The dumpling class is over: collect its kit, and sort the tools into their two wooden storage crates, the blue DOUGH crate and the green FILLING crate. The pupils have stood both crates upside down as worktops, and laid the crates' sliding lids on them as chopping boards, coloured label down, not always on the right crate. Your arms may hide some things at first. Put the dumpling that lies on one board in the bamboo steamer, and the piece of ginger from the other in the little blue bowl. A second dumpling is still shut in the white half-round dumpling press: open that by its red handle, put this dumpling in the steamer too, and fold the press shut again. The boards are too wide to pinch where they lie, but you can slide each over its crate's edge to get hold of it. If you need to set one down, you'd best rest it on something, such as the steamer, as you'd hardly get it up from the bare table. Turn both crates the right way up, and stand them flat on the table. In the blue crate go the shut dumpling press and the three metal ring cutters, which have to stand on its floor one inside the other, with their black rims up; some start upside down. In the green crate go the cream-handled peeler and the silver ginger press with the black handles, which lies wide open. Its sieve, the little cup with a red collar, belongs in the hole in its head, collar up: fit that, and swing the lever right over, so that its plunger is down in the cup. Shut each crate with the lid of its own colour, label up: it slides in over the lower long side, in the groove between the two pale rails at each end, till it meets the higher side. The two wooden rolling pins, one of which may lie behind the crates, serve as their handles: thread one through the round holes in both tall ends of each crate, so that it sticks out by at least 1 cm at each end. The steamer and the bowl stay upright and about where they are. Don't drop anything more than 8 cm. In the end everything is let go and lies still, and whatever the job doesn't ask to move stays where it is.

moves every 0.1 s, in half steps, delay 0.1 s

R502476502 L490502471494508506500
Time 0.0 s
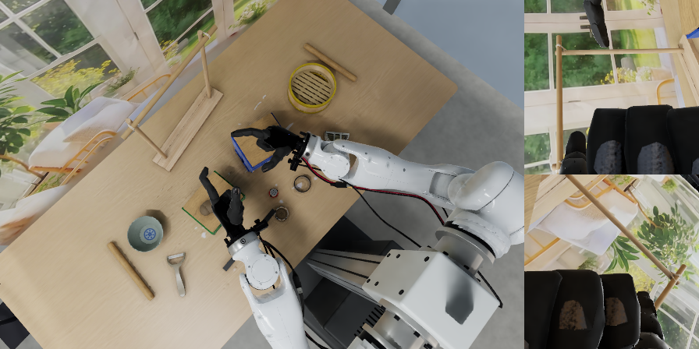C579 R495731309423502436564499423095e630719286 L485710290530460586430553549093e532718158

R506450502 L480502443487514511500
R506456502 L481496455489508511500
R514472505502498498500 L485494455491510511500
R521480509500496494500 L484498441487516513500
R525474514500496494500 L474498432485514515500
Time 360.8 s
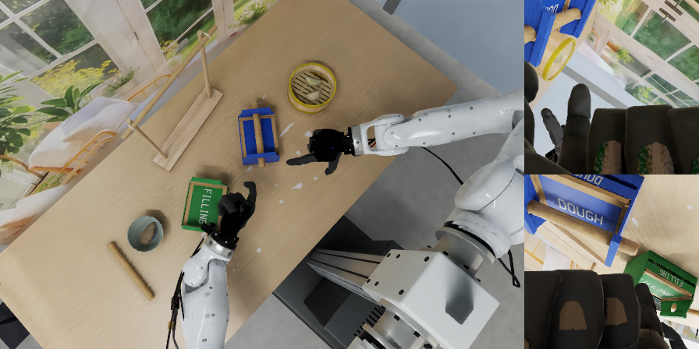C579 R541746314484596475598512482088e657672321 L488737284511572568528432568029e480687164

L472504470508474472500
L474504468508476472500
L474504470508476472500
L472506470508474472500
L472506470508474474500
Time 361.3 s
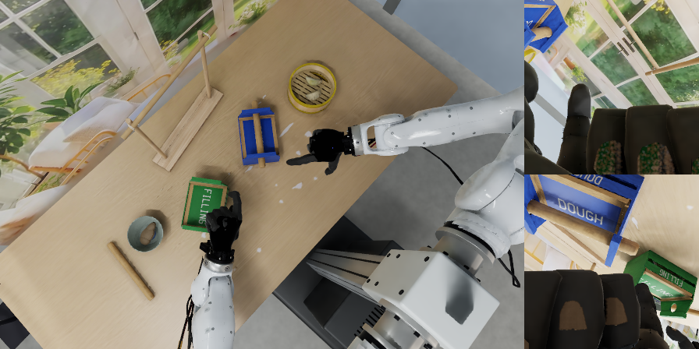C579 R541746314484596475598512482088e657672321 L479737277510564576493424565029e484689157

L472504468508474474500
L470502470508474474500
L470504470508474474500
L470504470508472474500
L470504472506472476500
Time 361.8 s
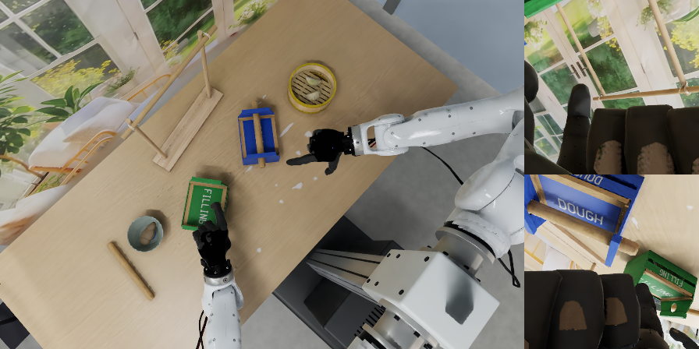C579 R541746314484596475598512482088e657672321 L469739269503557582460426553029e488692153

L468504472506472476500
L466504472506472476500
L464504472505470478500
L462504472505470478500
L462506472505470478500
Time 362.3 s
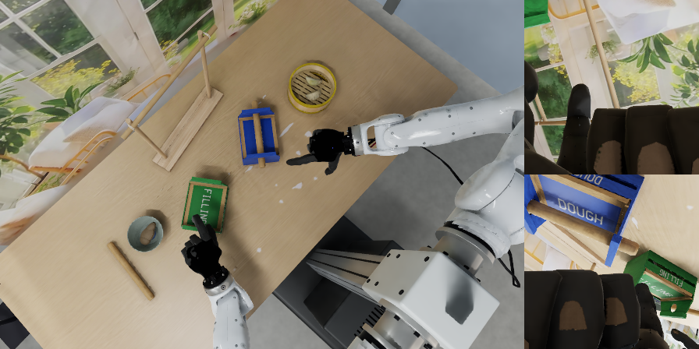C579 R541746314484596475598512482088e657672321 L456742260489554583430436533029e492693149

L462506472505470478500
L464508472505470478500e523514487
L462510470505468478500e525516490
L460514465505468478500
L460514463505470478500
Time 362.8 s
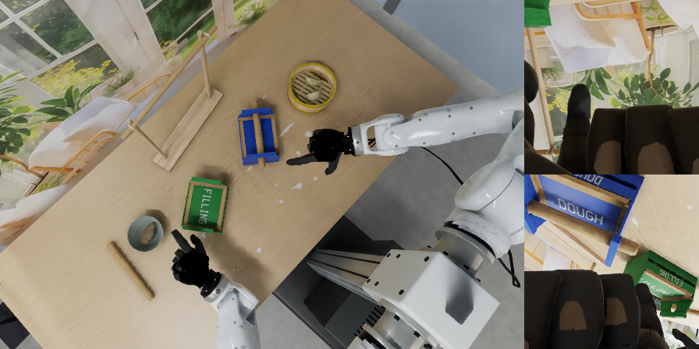C579 R541746314484596475598512482088e657672321 L444746251475555580413451507029e496696147

L460520461506470476500
L460522459506472476500
L477512477505484486500
L480512475505484488500
L470524462505478482500
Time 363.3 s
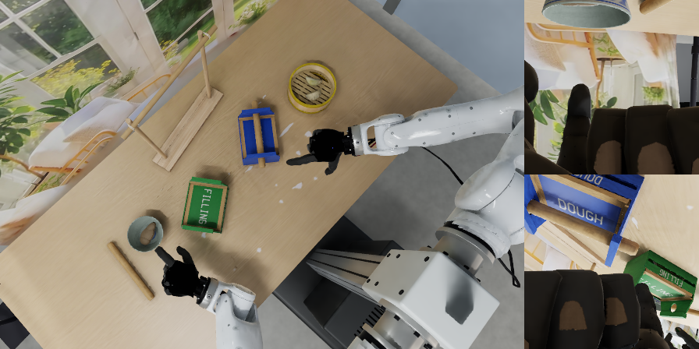C579 R541746314484596475598512482088e657672321 L436750242469556577407465488029e499698146

L474520466503482486500
L472524462503482486500
L467532454505480482500
L469530456505482484500
L469530456505482484500
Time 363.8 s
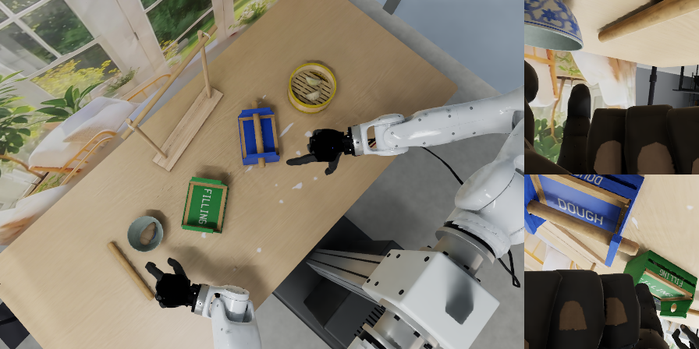C579 R541746314484596475598512482088e657672321 L428756232464558573407479470029e501699145

L467534452505478480500
L469530456503480484500
L469528458503482484500e512512503
L469530456505482484500
L471526456505482486500
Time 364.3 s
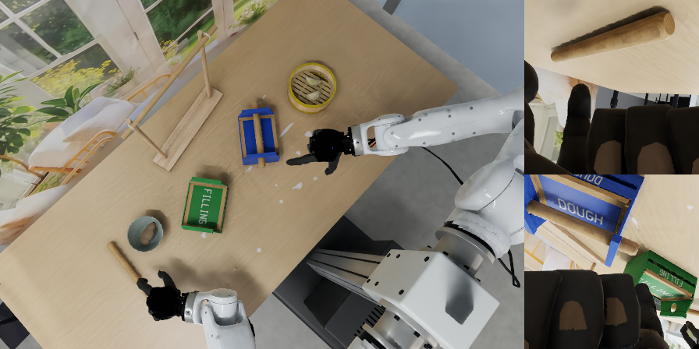C579 R541746314484596475598512482088e657672321 L420764221461561569411495454029e503701145

L482518473503488490500
L485514479501490492500
L485514481503490492500
L485512481502492494500
L489510485502494496500
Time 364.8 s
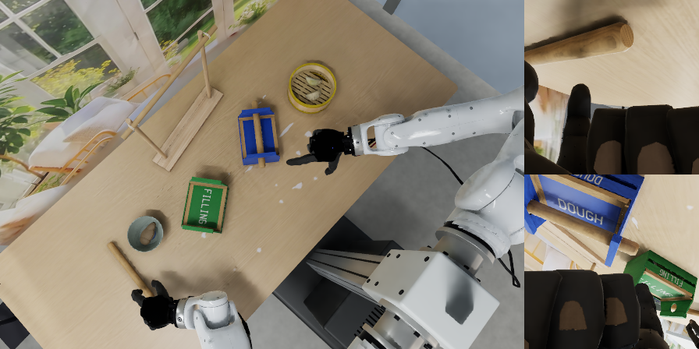C579 R541746314484596475598512482088e657672321 L415768215459562567416503446029e504702146

L491508487500494496500
L493508490500496494500
L493508490502496496500
L491506487502496496500
L491506489500496496500
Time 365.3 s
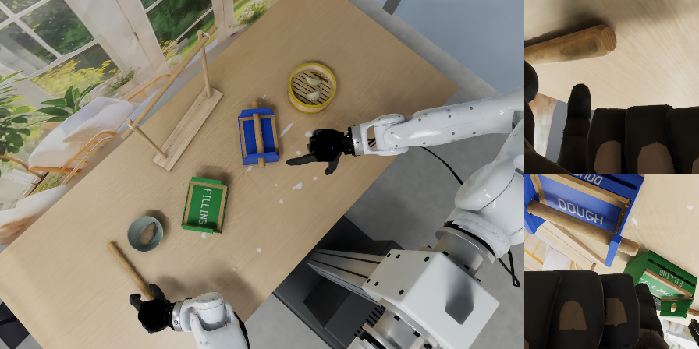C579 R541746314484596475598512482088e657672321 L414770212459563566419507442029e504702146

L494502496
L496500498
hold
hold
L498514500
L494526502
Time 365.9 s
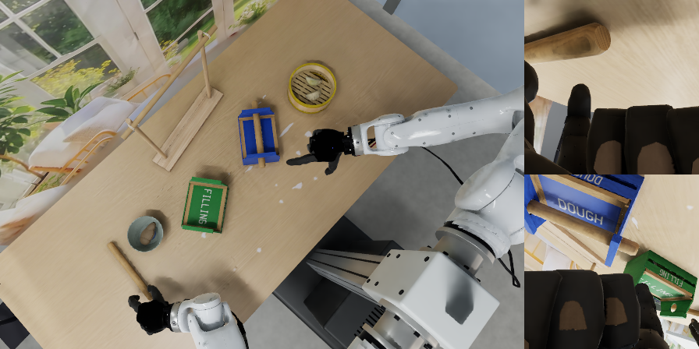C579 R541746314484596475598512482088e657672321 L412771211458563565419507441029e504702147

L498524502
L498518502
L498516504
L498518506
L498516506
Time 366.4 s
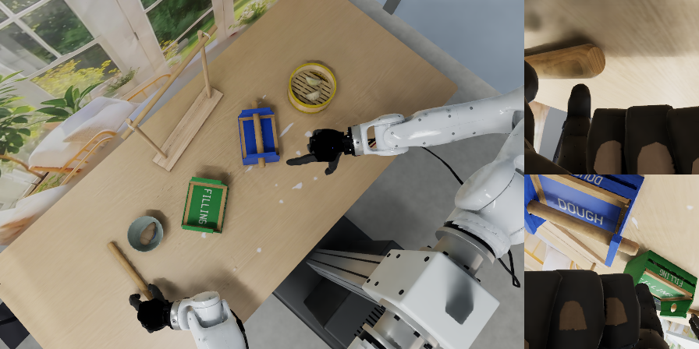C579 R541746314484596475598512482088e657672321 L412776212458563565419507441029e503705151

L498516504
L498516504
L500512502
L500504502500500500470
L502500502500500500470
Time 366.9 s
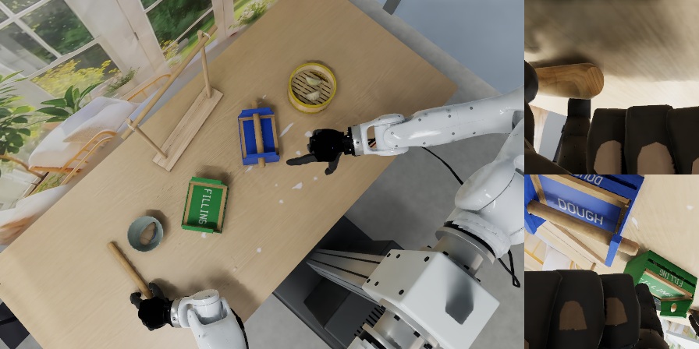C579 R541746314484596475598512482088e656673321 L411779212458563565419507441018e503706152

L502502502500500500486
L502502502500500500486
L502502502500500500486
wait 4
R479500479502500498500 L500474496502504498490
R461498455502498498500 L499448492504508496490
R467492458 L496452498504506500490
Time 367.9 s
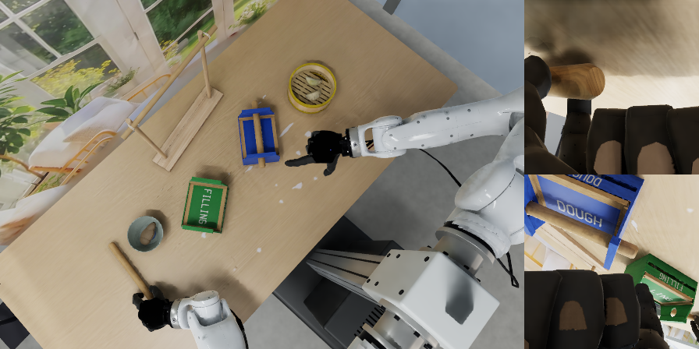C579 R537746310486596477598510482088e655677320 L411775211461564566419509443018e503703149

R468494460500498500500 L496462500508512499490
R459498451502498496500 L499468490510520493490
R448492437500496498500 L491458479510522495490
R466494462 L497470492506514498490
R468494462500496500500 L501478492506514496490
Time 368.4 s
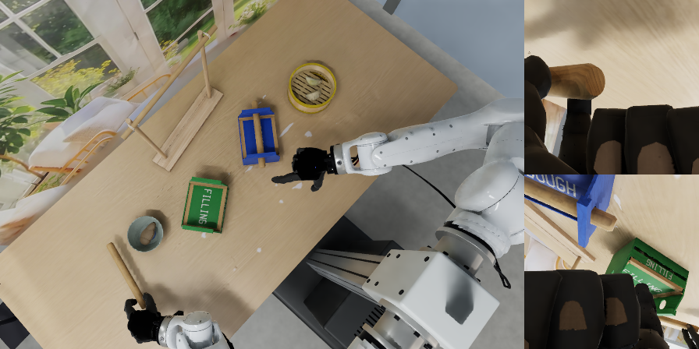C579 R528745299488597477598509484088e648691317 L410768207472561574413515454018e500692140

R461496451502496498500 L502478494510520493490
R450494439502496500500 L495472484510522495490
R466496460 L497480490506514496490
R468498460500498498500 L501484486502512498490
R461500455502498496500 L507482488506518496490
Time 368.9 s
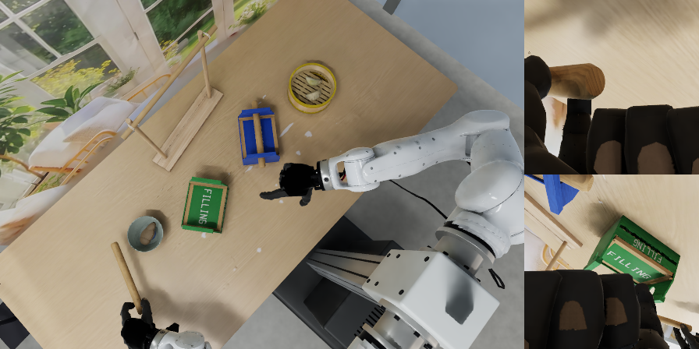C579 R520745289490597480599507486088e638701314 L411764205487556582408523470018e497683135

R450494439500496498500 L507478484506522496490
R468498462 L503486486502514498490
R468498462502496498500 L512488493500514500490
R459500453 L528486500502520500490
R450496439502496498500e434540464 L534484500502524500490
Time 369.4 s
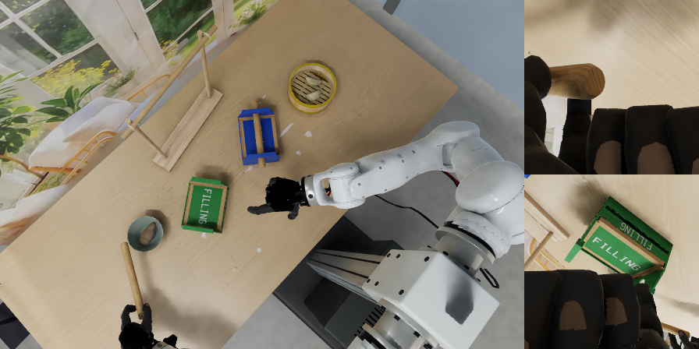C579 R509744277493598481599505488088e626709309 L414761203502553585404526486018e496675133

R468500462e458526473 L526490506502516500490
R468500462500498498500 L535494510498516502490
R461500455502498496500 L555492518498524504490
R452496441 L565492518498526504490
R468500462502498498500 L543496513500516502490
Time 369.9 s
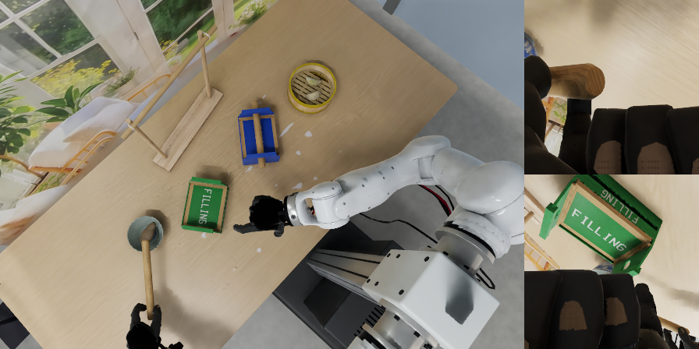C579 R499743265495598482599503490088e612715302 L424759204515555582403523502018e494669131

R474502468 L549500513498516502490
R470500468502498498500 L561502516496518506490
R468498462 L569506518496518504490
R476500472502498498500 L557504516496514502490
R489502485 L543502513498512504490
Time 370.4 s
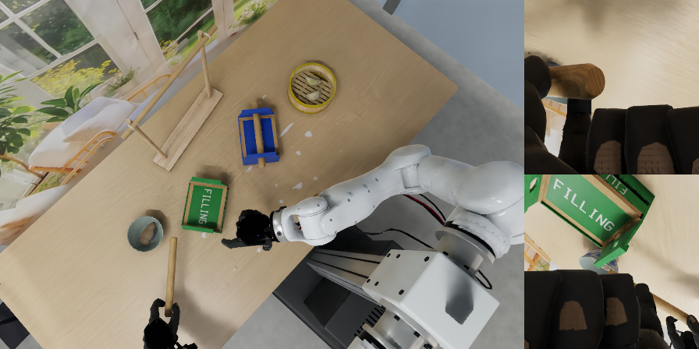C579 R493743257497599483600502492088e603717297 L437761206523559577403520513018e493664131

R496500496 L537500512498510504490
L533500510498508502490
L527498512500508500490
L521498509500506500490
L521498509
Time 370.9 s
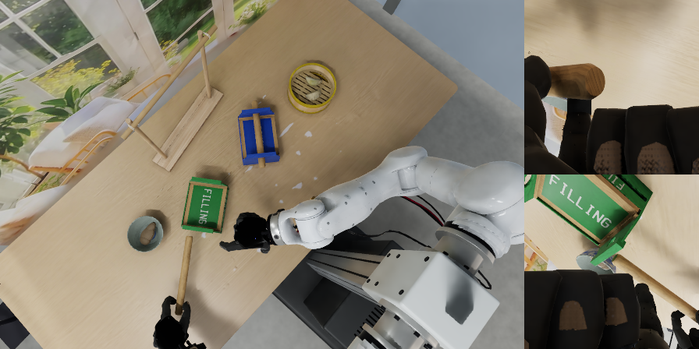C579 R492743256497599483600502492088e601717296 L443761207526561575404518519018e492663131

L521498511500506502490
L521498511500506502490
L517498509
L514496507
L508496506
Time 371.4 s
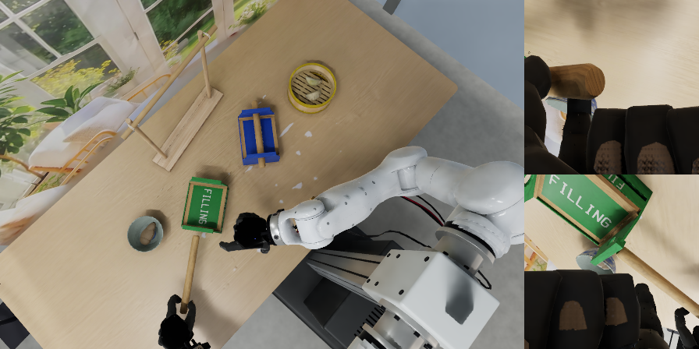C579 R492743256497599484600502492088e601717296 L446762207527562573404517521018e492662131

L505496508
L505496508
L505494508
L505494508
L502496504
hold
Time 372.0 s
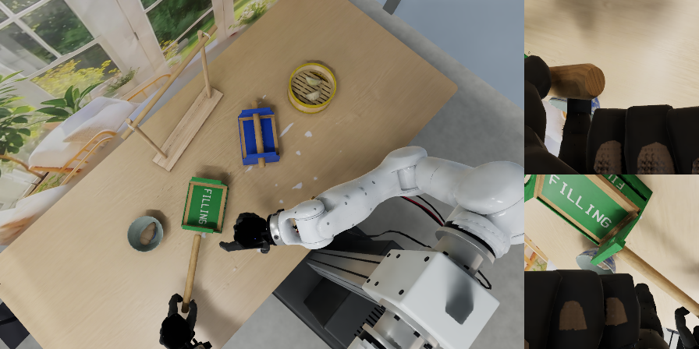C579 R492743256497599484600502492088e601717296 L447762208528562574404518521018e492662131

hold
L501498510
L501498518
L501498516
L501498512
L503500514
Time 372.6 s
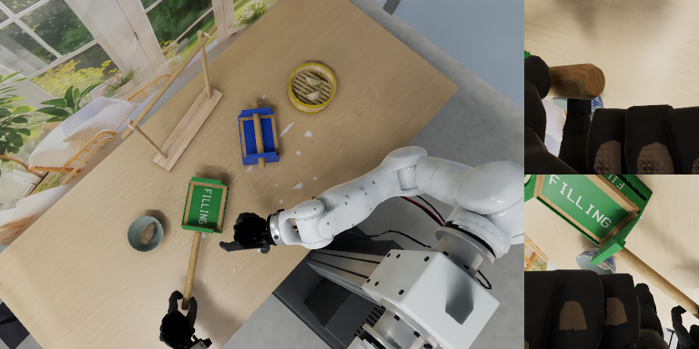C579 R492743256497599484600502492088e601717296 L447761210528562574404517521018e493663131

L503500514
L503500514
L503500516
L503500516
L501500510
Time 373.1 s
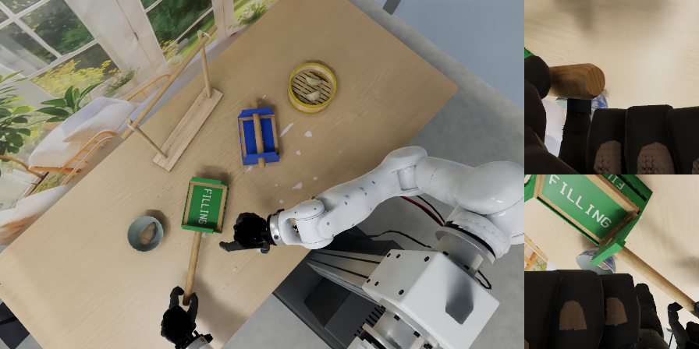C579 R492743256497599484600502492088e601717296 L447761214528562574404517521018e493665131

hold
hold
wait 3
L503500520
L506500538
L507496551
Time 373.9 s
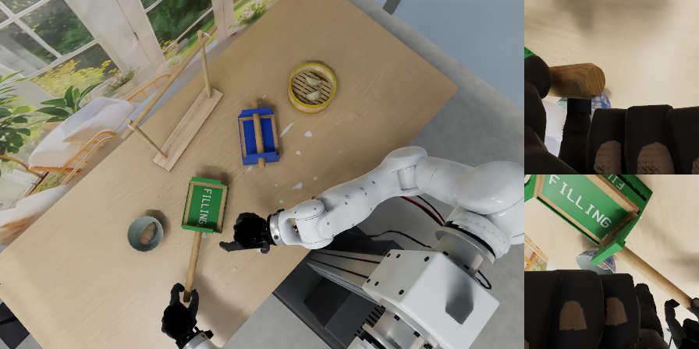C579 R492743256497599484600502492088e601717296 L448762218528562573404518521018e494668131

L507496553
L507496553
L507496551
L507498551
L509498551
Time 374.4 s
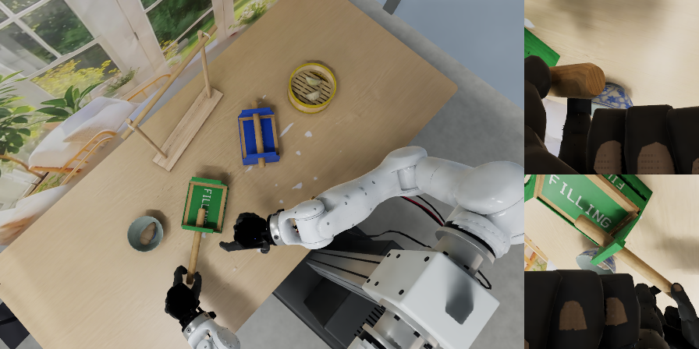C579 R492743256497599484600502492088e601717296 L450761230528562573404517521018e497676132

L507498547
L508498539
L506498530
L505500518
L503500514
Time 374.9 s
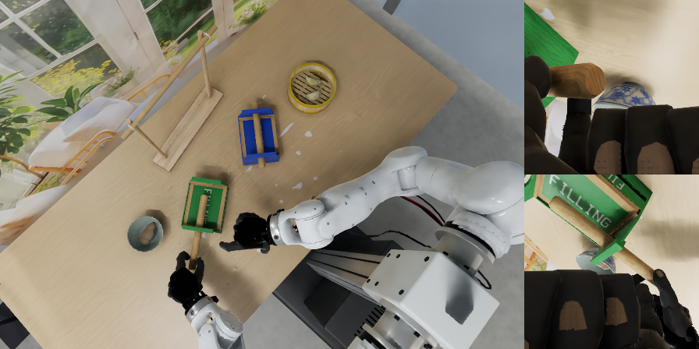C579 R492743256497599484600502492088e601717296 L451761239528562574404517521018e498683135

L503500514
L503500516
L503500516
L503500516
L503502514
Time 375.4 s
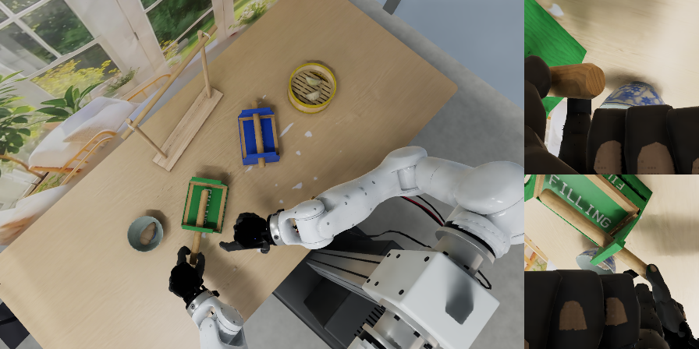C579 R492743256497599484600502492088e601717296 L452761243528562574404517521018e498686136

L503502510
hold
hold
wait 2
L500502506
L501502512
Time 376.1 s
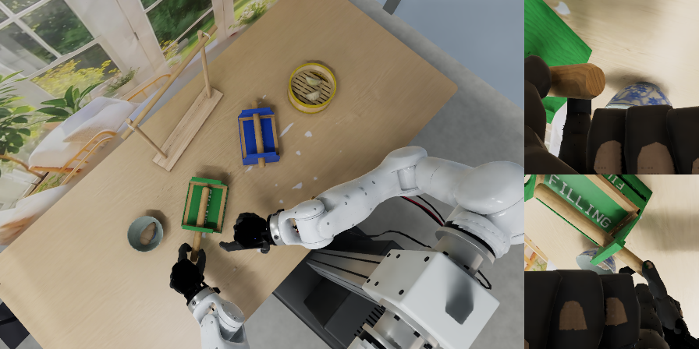C579 R492743256497599484600502492088e601717296 L452761246528562574404517522018e498688137

L501502516
L501502516
L499502514
L497502512
L497502508
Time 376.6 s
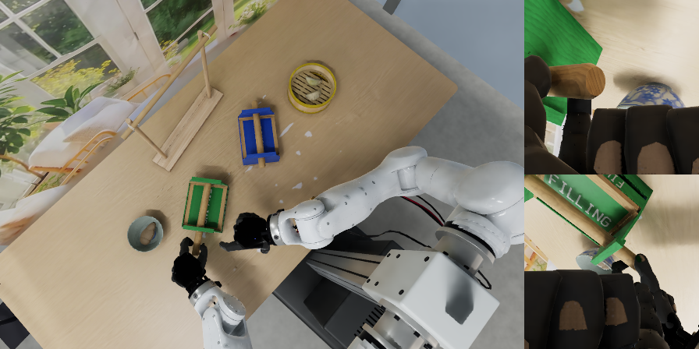C579 R492743256497599484600502492088e601717296 L453761250528561574404517522018e498690139

L497502508
L499502510
L499504510
L498504504
L496504498
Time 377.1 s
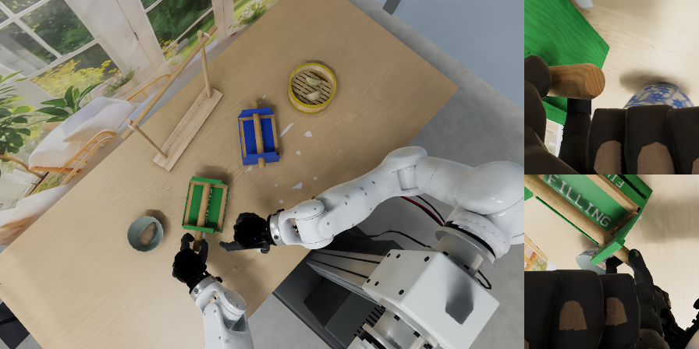C579 R492743256497599484600502492088e601717296 L454761252528561574404517522017e498692141

L496504496
L496504496
L496502496
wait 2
L498500498498498502517
L498500498498498502517
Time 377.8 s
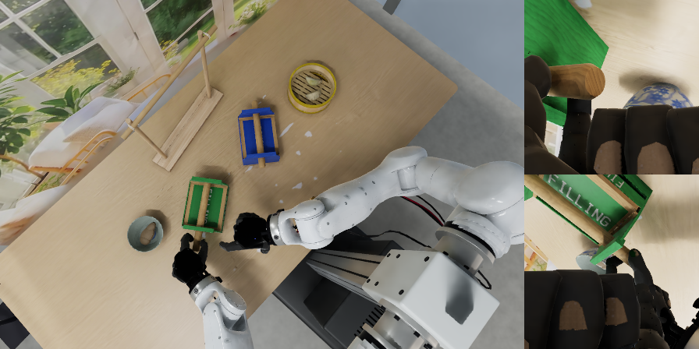C579 R492743256497599484600502492088e601717296 L453761252527562574404517521018e498692141

L502500500500500500513
L504498502
hold
hold
hold
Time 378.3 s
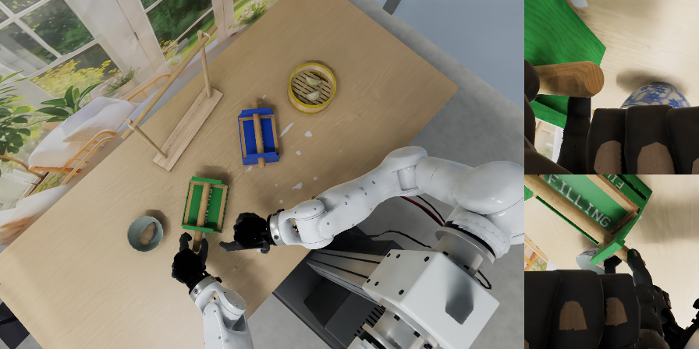C579 R492743256497599484600502492088e601717296 L453761251527562573404517521028e498691140

L498500476
L495500450
L492500439
L496500444
L503500460
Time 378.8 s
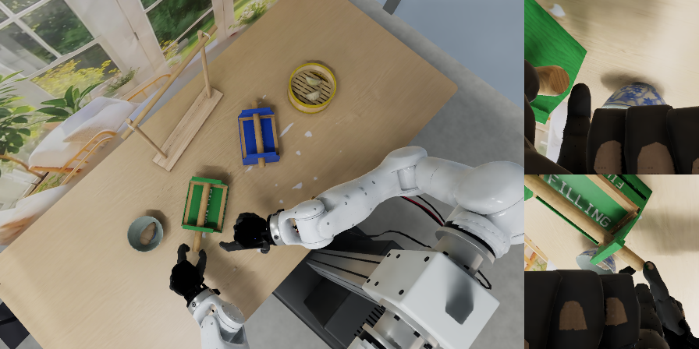C579 R492743256497599484600502492088e601717296 L451761241527562574404517521028e498685136

L512500475
L527498488
L536500494
L532500506
L523500515
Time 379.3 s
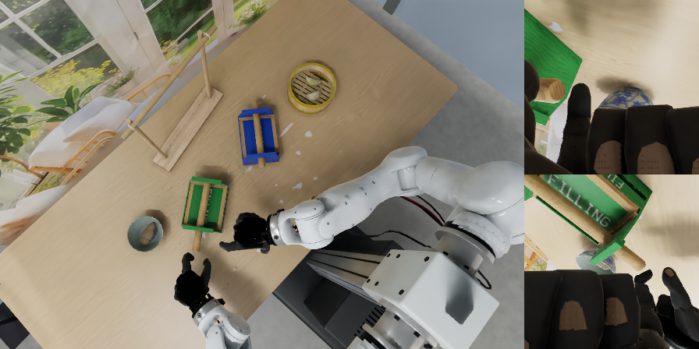C579 R492743256497599484600502492088e601717296 L457762237527563573404517521028e498682133

L512498527
L508498533
L506496530
L505498518
L505498514
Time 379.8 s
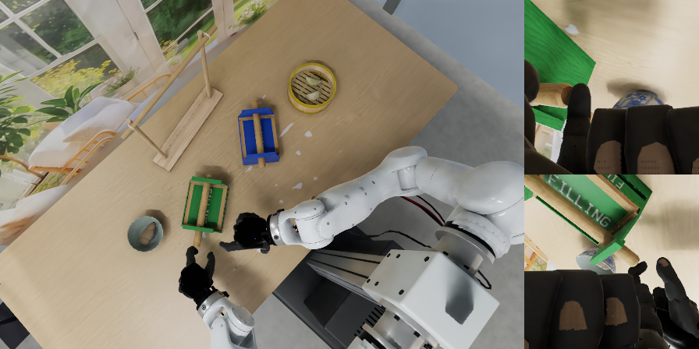C579 R492743256497599484600502492088e601717296 L458761242527562573404517521028e499685135

L505500516
L505500518
L505500518
L503500516
L503500512
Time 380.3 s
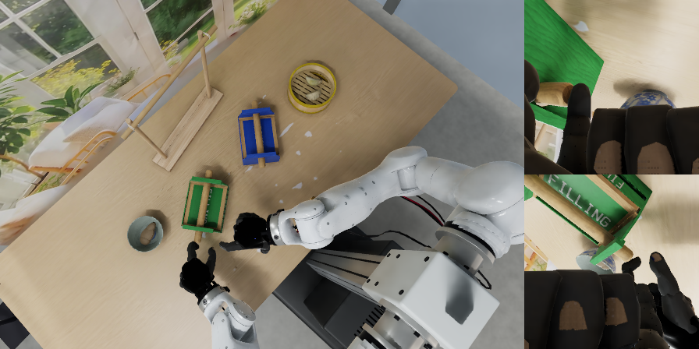C579 R492743256497599484600502492088e601717296 L459761246527562574404517521028e499687136

L502502506
hold
hold
hold
hold
hold
